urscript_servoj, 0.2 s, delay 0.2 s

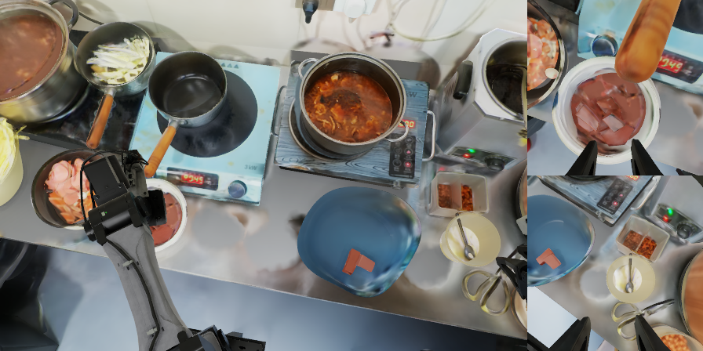R joints -31 76 81 -79 -30 -60, 266 -286 254, 47 31 -83, 55 -83 0, 44. L joints 37 83 73 -60 6 18, 263 414 172, 31 13 -94, 32 -95 -2, 33. Camera 89 139 1018, 32 5 -95, 17 -99 0
servoj([-0.5406, 1.3199, 1.4158, -1.3715, -0.5216, -1.0399]) # right
rq_move(133) # right
servoj([0.6484, 1.4458, 1.2695, -1.0494, 0.1037, 0.3080]) # left
rq_move(163) # left

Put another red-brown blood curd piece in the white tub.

servoj([0.5412, 1.2991, 1.1670, -1.1123, 0.1732, 0.4652]) # left
rq_move(161) # left
